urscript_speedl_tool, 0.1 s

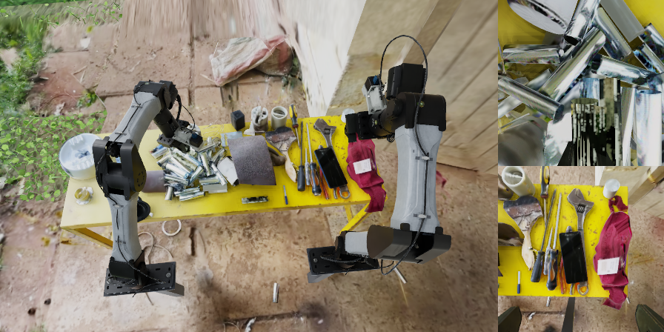R 293 648 436, -4 90 44, 99 -1 11, 92. L -228 856 502, 29 94 -20, -49 -3 -87, 16. Camera 948, -1 89 45, 100 2 0

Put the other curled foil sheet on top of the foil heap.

speedl(in_tool([0.000, 0.000, 0.000, 0.00, 0.00, 0.00]), a=5) # right
rq_move(0) # right
speedl(in_tool([-0.011, -0.002, 0.015, 0.00, 0.00, 0.00]), a=5) # left
rq_move(222) # left
